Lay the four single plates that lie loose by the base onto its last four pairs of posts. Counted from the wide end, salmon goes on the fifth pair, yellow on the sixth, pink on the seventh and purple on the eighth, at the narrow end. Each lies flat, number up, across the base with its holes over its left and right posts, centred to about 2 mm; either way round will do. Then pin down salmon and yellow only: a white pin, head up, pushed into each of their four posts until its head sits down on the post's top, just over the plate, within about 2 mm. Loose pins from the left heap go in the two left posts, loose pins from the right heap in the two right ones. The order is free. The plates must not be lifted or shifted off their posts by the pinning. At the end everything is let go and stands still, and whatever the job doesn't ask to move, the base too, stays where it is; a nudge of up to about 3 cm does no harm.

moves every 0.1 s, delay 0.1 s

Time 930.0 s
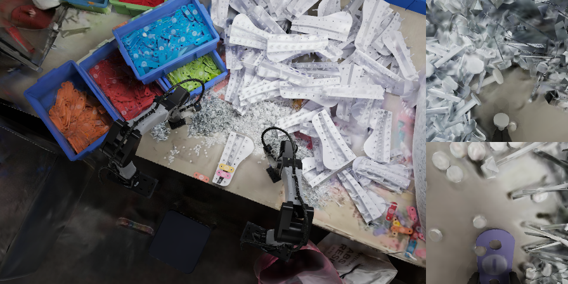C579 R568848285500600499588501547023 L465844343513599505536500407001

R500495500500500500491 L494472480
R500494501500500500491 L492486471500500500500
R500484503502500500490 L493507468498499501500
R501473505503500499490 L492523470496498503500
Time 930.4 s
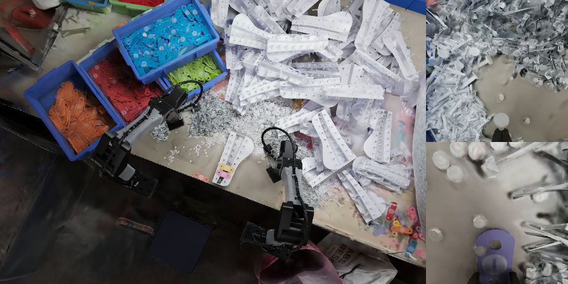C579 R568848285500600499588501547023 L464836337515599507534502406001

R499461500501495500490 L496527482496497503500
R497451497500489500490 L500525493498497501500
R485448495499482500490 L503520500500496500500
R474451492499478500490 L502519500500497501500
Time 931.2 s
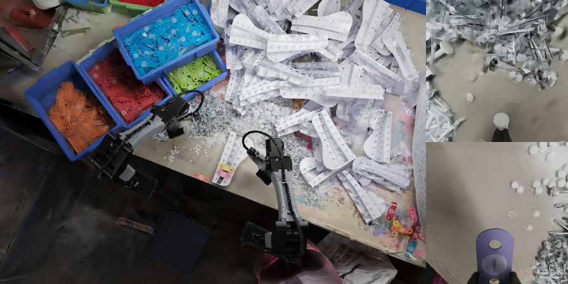C579 R549831282501600495565503576023 L464843332513599504535500406001

R433485488501479499490 L498509499
R433485490502482500490 L498509499
R437490493502486500490 L498509499
R440497495502489500490 L498509499
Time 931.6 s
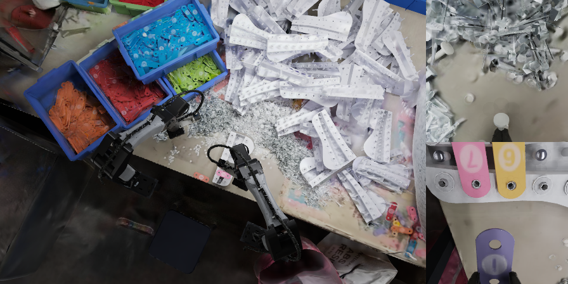C579 R525828277502600497543502590023 L464843333513599504535500406001

R457506498501494500490 L498509499
R470510501 L498508498
R483511505502501500490 L498505499
R488511507 L499502500
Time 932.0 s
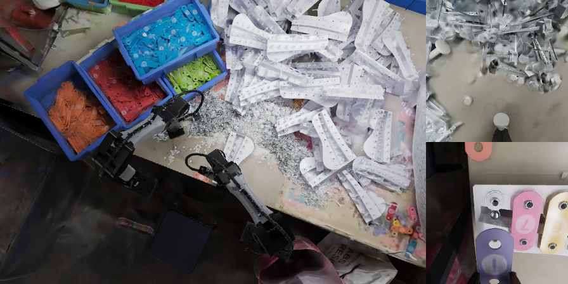C579 R515832275503600495536503593023 L464845332512599503536499407001

R491509505
R494508503501501500490
R497505502
R498503501
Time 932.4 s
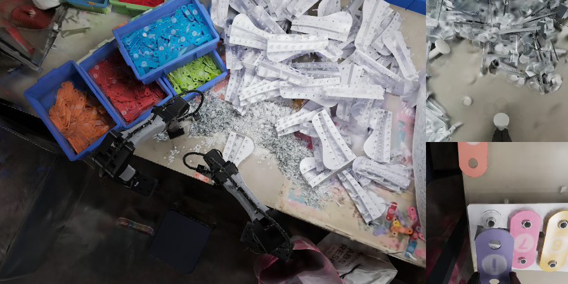C579 R513835277503600496537503593023 L464845332512599504536499407001

hold
hold
hold
hold
L500502500
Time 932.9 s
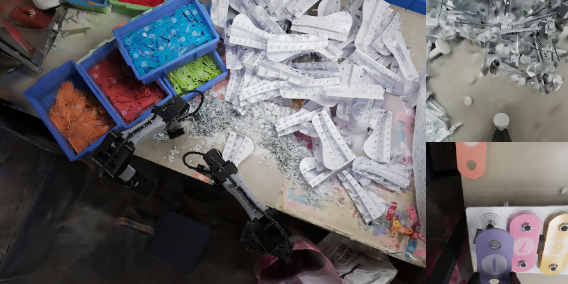C579 R512835277503600496537503593023 L464845332512599504537499407001

L501504501
L501506501
L501506501501500499500
L500506501
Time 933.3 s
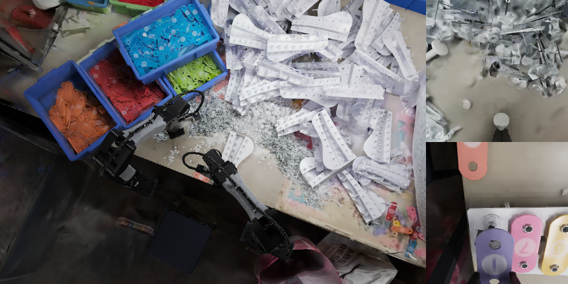C579 R512835276503600496538503593023 L464846332512599503537499407001

L501505501
L502504502
L502504502
L501505501
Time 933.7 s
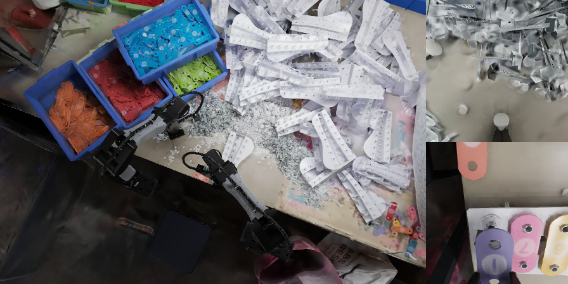C579 R512835276503600496538503593023 L464848332512599504537499407001

L500506500500500501500
L499507498
L500500500500500500500
hold
L500499500
L500498500
L500497499
L500496499
L500497499
R500501500500499500490 L500497499
R500502500 L500496500
R500503500500498500490 L500496499
R500504499 L500497499
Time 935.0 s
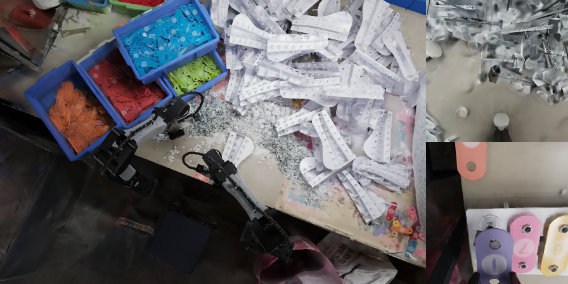C579 R512835277503600496538502593023 L464848332512599504537499407001

R500505498500497500490 L500497499
R500506498500497500490 L500496499
R501507497 L500497499
R502507497 L500497499
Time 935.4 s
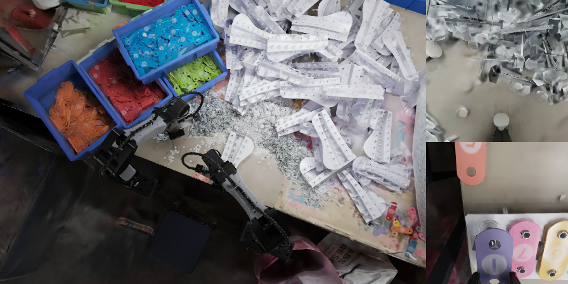C579 R511836277502600497536502593023 L464848332512599504537499407001

R503507497 L500496499
R503507497 L500496499
R503506496 L500496499
R503505496 L500497499
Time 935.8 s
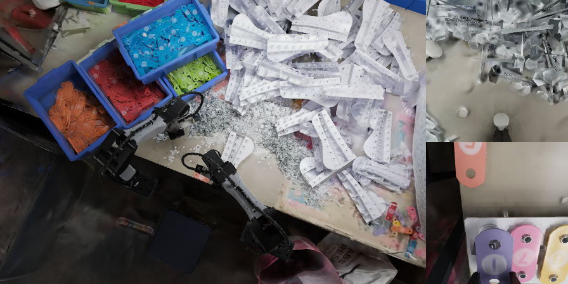C579 R511837277502600498536501593023 L464848332512599504537499407001

R503504496 L500497499
R503504497 L500497499
R503504497 L500497499
R503503497 L500497499
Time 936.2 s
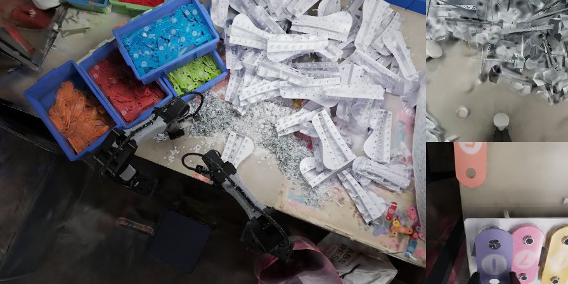C579 R512837277503600497536502593023 L464848332512599504537499407001

R502502497 L500497499
R502502497 L500497500
R502502498 L501497500
R502502498 L501497501
R502502498 L501497501
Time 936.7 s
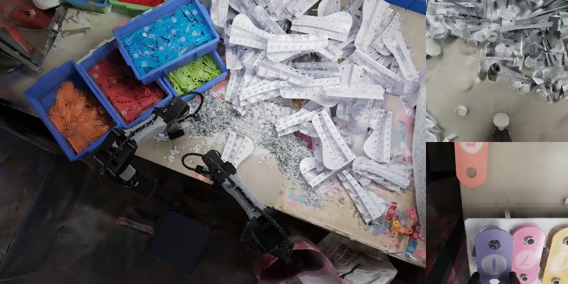C579 R511838277503600497536502593023 L463848332512599504537499407001

R502502498 L501497501
R502502498 L501497501
R502502498 L502497502
R502502498 L502497501
R501501499 L502497502
